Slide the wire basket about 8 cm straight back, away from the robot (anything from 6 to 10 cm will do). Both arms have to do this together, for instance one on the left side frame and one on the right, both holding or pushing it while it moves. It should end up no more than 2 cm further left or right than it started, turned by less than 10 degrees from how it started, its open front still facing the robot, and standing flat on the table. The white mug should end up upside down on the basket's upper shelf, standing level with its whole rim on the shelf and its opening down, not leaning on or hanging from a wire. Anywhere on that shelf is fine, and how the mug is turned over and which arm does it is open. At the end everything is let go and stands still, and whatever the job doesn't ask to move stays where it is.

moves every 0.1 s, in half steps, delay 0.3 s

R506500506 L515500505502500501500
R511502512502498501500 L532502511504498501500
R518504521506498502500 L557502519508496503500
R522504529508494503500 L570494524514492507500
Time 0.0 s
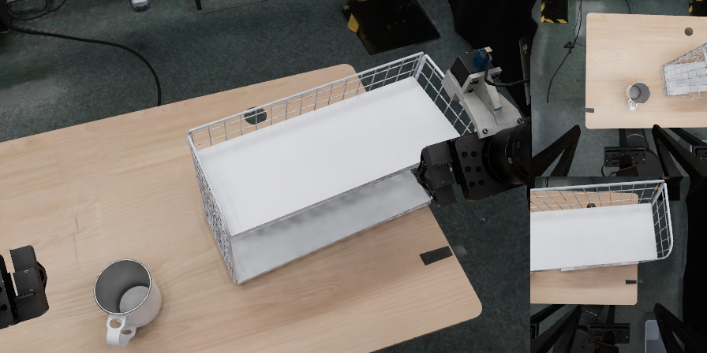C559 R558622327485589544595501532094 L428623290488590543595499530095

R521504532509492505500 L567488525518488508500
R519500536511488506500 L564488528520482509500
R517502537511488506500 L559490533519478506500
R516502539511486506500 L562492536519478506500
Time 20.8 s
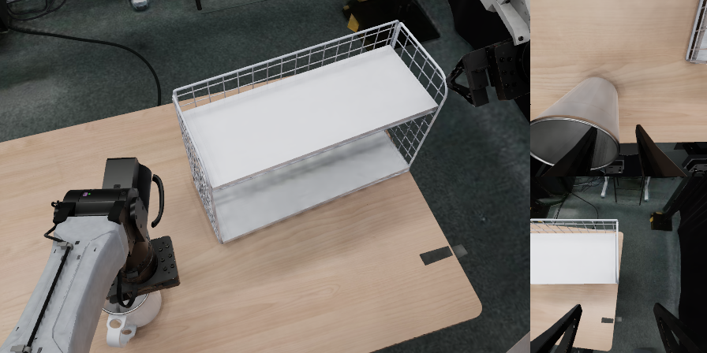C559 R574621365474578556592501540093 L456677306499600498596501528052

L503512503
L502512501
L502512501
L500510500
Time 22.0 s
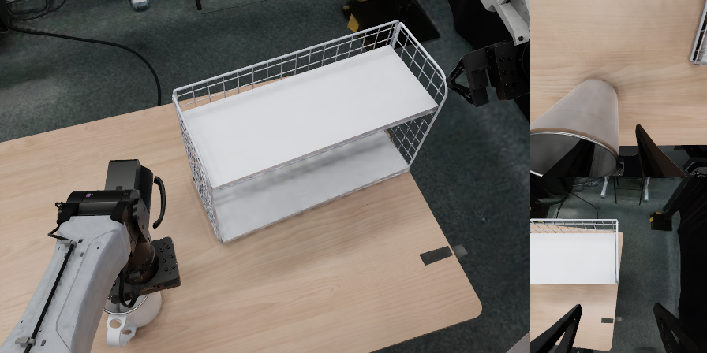C559 R574621365474578556592501540093 L456679307499600497596501528035

L499498502500500500493
L499498502502500501493
L499498502502500501493
L499484502
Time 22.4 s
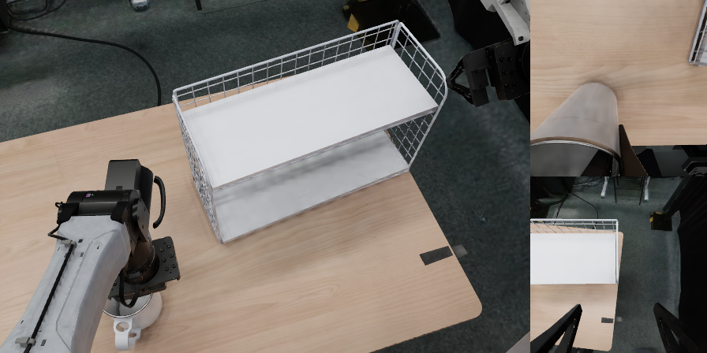C559 R574621365474578556592501540093 L456679307500600497596501529009

L500468500
L503440499504502501493
L506412500508504501493
L507414498510506501493
L515404486521512501493
L525400477527520501493
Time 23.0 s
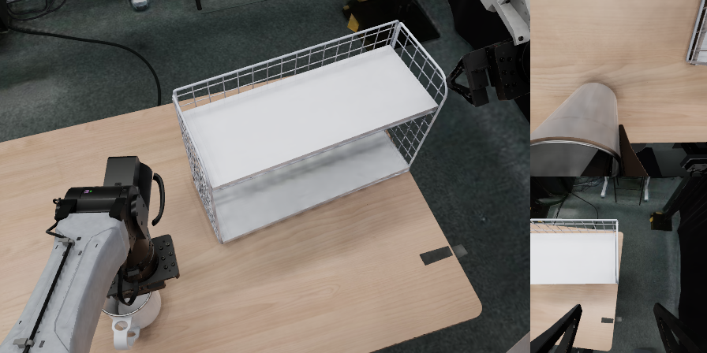C559 R574621365474578556592501540093 L456675308500600497596501529009

L522416478525518500493
L527418477529524501493
L530426474531526502493
L526442479527524503493
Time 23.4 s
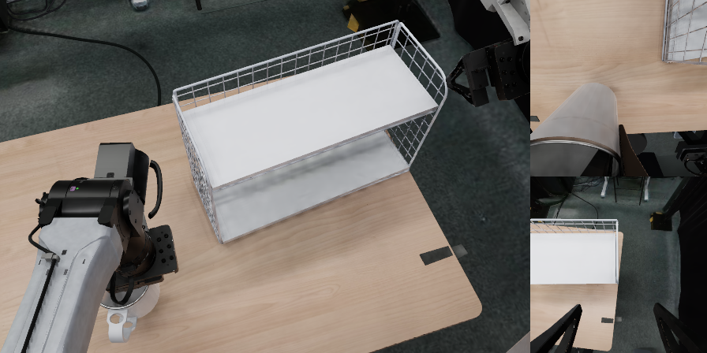C559 R574621365474578556592501540093 L460660306500599510597498523009

L529430484534526501493
L529422491540528501493
L523440495532524500493
R497500497499500502500 L528430499537526502493
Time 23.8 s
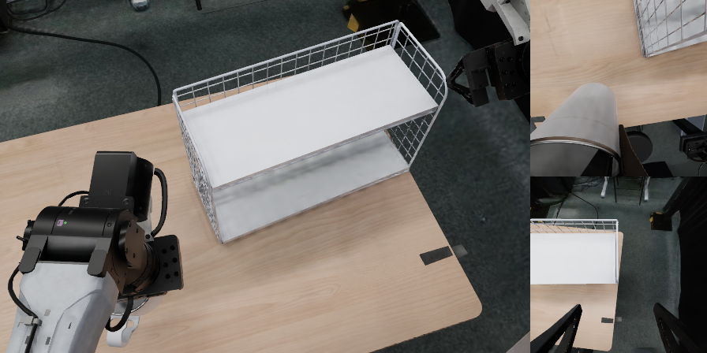C559 R574621365474578556592501540093 L463652302501598521599496514009

R495500496499500504500 L531426502544528502493
R478496484495500515500 L537416502550534502493
R460490474492500525500 L537406502556536502493
R436484457486500540500 L537404508559536501493
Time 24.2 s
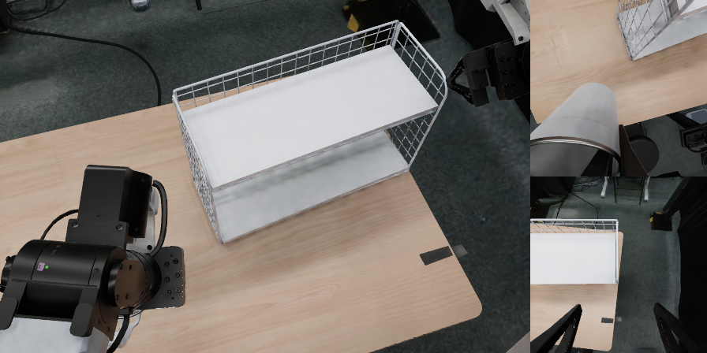C559 R574621365474578556592501540093 L468644299504594533600495502009

R418478442481500549500 L540410514559536501493
R409472431479500556500 L540414520559536501493
R397466423478498558500 L541414522559536501493
R394464420477498560500 L541412529563536500493
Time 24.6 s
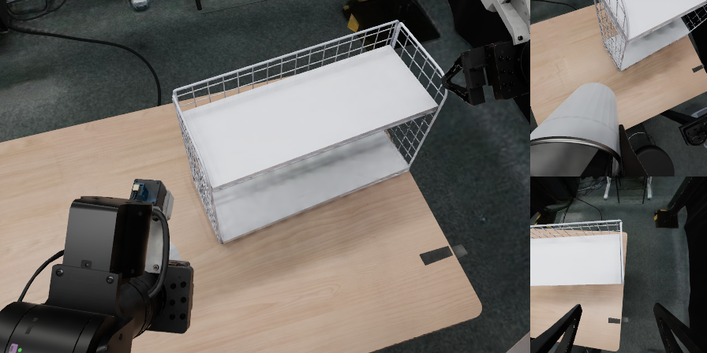C559 R570620364467577554592514537093 L473633296510585552599497486009

R394466420477496562500 L542410531565538501493
R397468423477498562500 L542410533568538500493
R399468423477498562500 L543408536568540498493
R400462428479498562500 L544408538570540499493
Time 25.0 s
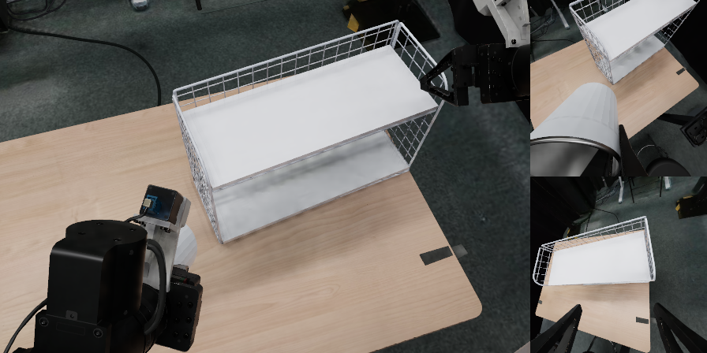C559 R558616355449571548586539534093 L477626296518573565596502471009

R401456432481496561500 L543406540572540499493
R404454435481496561500 L540406543575538498493
R405454438481498561500 L536404544577538499493
R409454437481498561500 L536402544579540497493
